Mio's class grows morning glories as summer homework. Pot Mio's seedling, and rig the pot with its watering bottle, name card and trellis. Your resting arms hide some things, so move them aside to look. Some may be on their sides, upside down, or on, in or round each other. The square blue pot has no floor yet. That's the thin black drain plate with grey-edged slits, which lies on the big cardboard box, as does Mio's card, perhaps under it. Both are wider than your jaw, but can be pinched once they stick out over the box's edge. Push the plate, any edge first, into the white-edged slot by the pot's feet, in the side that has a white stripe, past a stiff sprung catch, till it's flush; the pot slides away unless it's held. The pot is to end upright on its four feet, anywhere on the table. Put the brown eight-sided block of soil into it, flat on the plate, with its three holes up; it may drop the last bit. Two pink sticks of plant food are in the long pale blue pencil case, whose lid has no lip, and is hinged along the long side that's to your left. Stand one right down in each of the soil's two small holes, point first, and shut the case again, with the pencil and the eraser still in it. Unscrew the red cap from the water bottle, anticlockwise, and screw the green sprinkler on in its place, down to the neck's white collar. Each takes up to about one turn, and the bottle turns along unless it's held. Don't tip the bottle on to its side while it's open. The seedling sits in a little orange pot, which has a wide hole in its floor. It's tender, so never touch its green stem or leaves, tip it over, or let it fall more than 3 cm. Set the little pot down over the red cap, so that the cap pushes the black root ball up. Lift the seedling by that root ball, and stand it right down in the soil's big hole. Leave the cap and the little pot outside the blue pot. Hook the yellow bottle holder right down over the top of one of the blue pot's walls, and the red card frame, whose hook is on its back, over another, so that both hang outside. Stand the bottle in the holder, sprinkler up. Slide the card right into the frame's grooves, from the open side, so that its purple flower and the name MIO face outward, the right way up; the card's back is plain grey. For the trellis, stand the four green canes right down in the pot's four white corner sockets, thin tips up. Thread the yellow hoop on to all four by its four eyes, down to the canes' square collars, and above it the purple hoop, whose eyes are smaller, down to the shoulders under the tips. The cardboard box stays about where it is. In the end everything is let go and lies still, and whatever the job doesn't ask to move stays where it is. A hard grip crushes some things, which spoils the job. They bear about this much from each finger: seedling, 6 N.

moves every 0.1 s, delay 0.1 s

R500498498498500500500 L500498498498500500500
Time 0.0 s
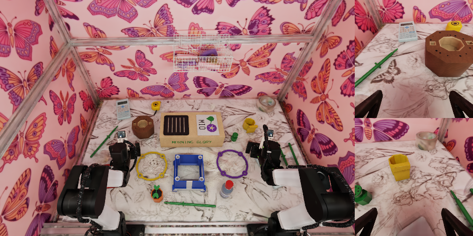C551 R599700375520546587598499478093 L429702378486540591599504513093

R500496497496500500500 L500496497496500500500
R500486493493499500500 L500487493493501500500
R501473492492499499500 L500476491491502500500
R499465488489494498500 L503467486490507498500
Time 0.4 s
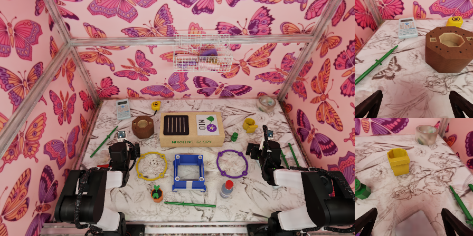C551 R599699373520551584598497478093 L429701377486544589599505513093

R499468482484491497500 L505468479486513497500
R498477473477486495500 L507477468482519496500
R496484468474482494500 L510483462479524496500
R495487462472477495500 L512488455478528495500
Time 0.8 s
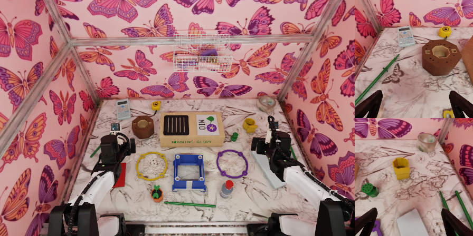C551 R600685371516558580599492486093 L428686373495548587600503504093

R494489457471474495500 L513489451479531495500
R490487451472468500500 L513488449479531495500
R485483448474464505500 L514486449481531495500
R483477444480461512500 L514484450482530496500
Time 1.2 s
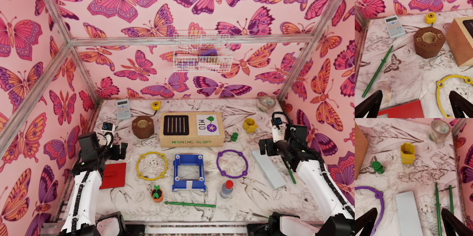C551 R601678362503575566599488510093 L426678362514562577598499483093

R479472443485459517500 L513485449482530496500
R481474450492463517500 L512487452482528497500
R483475459498467516500 L511487454483527497500
R487482471502474511500 L509489466489523499500
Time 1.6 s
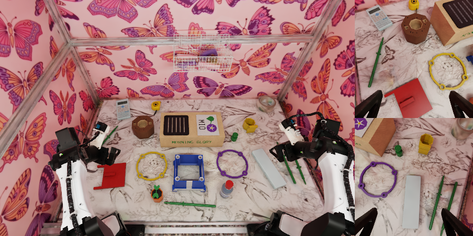C551 R603669351478581554592499538093 L423671352528573562593497462093

R492485481505481506500 L506490477495518501500
R493490490505487502500 L507493487499513501500
R495492496504491501500 L505493495502509501500
R494493498503494501500 L506495498502506499500
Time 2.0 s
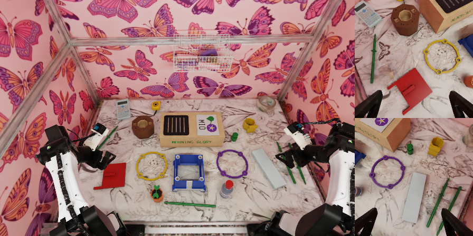C551 R604666346468579552586500552093 L422669348533578554586499449093

R494493498502496503500 L506496498501504497500
R493494498501498504500 L506496498500502497500
R493494498501498504500 L506496498500502496500
R493494498500499504500 L506495498500502496500
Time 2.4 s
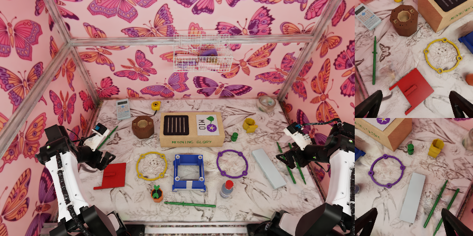C551 R604666346468579552584498554093 L422669348533578554585501447093

R493494498500499504500 L506495498500502496500
R494494498500499504500 L505496497500501496500
R495496498500499504500 L504498497
R496499498 L503499498
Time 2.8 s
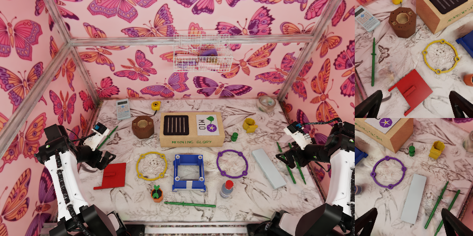C551 R603665346467578553584499555093 L422668348535577554584500446093

L502499499
hold
hold
hold
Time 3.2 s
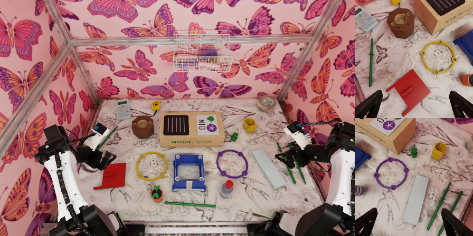C551 R602664346464577552583501555093 L423668347537576554584498446093

hold
L502500506501499502468
L504500513502498503468
L511500529504494505483
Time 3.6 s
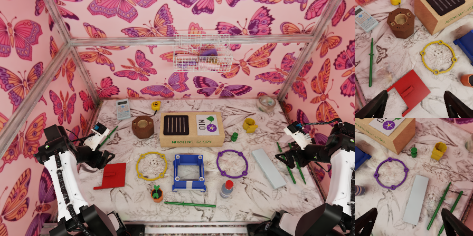C551 R602664346464577552583501555093 L423668347537576554584498446078

L516501541505490507500
L525503555506483506500
L528503564507477505500
L533505569506473502500
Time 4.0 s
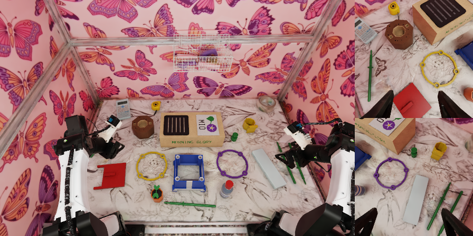C551 R602664346464577552583501555093 L435667359534575557584503446062

L534507571504470500500
L535508571503470499500
L537501571505471499500
L538495572508472499500
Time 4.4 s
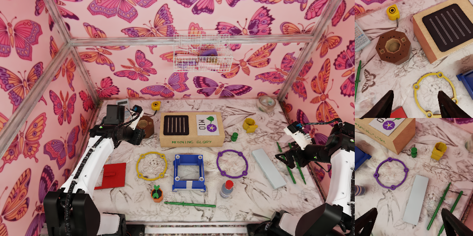C551 R602664346464577552583501555093 L450673373526578557590501457062

L540495570509473499500
L541500568508474499500
L542505567507475499500
L540511564507476500500
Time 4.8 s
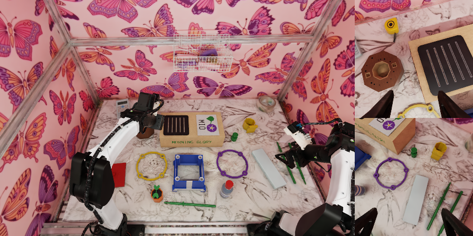C551 R602664346464577552583501555093 L470677394516578560597500474062

L539516561507477500500
L534518551506479500500
L529517543505481501500
L519510531505485500500
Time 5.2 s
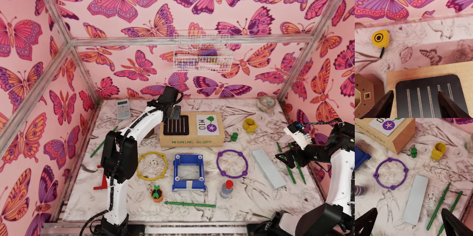C551 R602664346464577553583501555093 L487685412509577563599498489062

L513504523505488500500
L503499512505491501500
L499495508505493502500
L497496504504494502500
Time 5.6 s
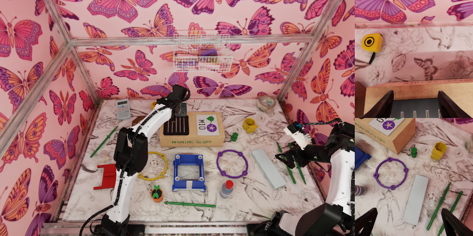C551 R602665346464577552583501555093 L492688418506576564600496495062

L498496504504495503500
L498496504504495503500
L498496504504495503500
L498497504504496502500
